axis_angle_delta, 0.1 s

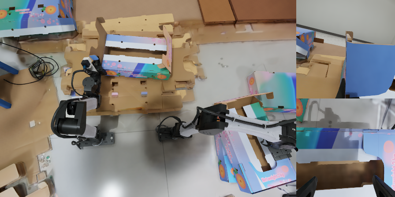R -119 -619 246, -4 -43 -90, -98 -14 11, 89. L 404 181 237, 98 -10 15, -14 -96 25, 3. Camera -151 -29 1017, 36 -6 -93, -8 -100 3

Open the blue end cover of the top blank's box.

right position: -5.3 -0.5 0.3; rotation: 0.07 0.99 -0.13 16.1; gripper: 8.9
left position: 0.2 0.1 0.0; rotation: 0.02 0.91 0.41 1.2; gripper: 0.0
